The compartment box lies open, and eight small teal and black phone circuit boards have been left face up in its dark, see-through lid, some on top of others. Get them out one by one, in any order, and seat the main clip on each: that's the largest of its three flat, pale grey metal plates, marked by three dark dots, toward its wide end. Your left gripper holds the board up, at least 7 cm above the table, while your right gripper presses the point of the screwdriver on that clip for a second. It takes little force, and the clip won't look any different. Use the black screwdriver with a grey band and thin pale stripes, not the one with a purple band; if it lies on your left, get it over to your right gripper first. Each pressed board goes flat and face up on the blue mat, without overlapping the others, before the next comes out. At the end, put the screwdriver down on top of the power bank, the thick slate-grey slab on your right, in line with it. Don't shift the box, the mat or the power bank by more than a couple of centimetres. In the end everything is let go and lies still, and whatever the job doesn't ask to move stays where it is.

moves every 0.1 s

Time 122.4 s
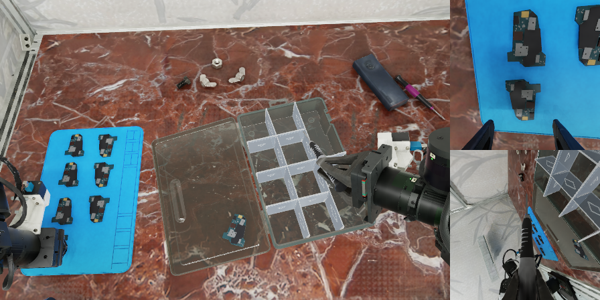C562 R529633313427542554519588457013 L405673292493598519600507503059

L533491492495488496500
L545485497495488496500
L560478508498494496493
L566474517500496495493
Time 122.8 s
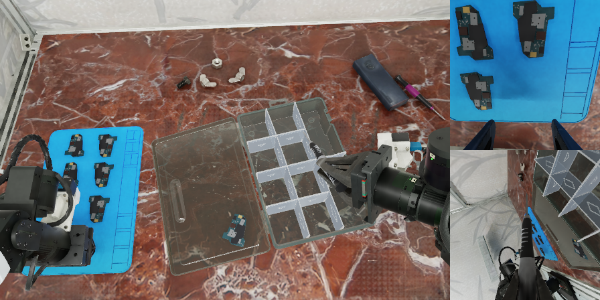C562 R529633313427542554519588456013 L423670291498599515600502499054

L572477518500499495500
L575481518499501494500
L577485516499504494500
L579486516499505493500
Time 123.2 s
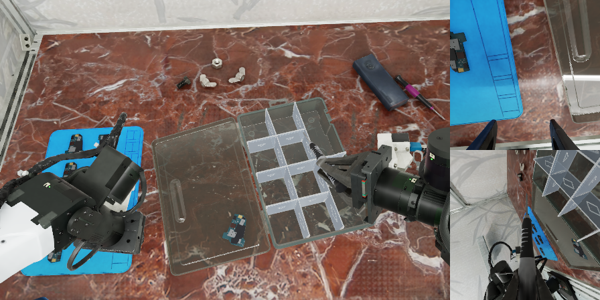C562 R529634313427543554519588456013 L447665294503599510599498487053

L582489516498507492500
L584493514497508492500
L582497512497508493500
L580500510497508493500
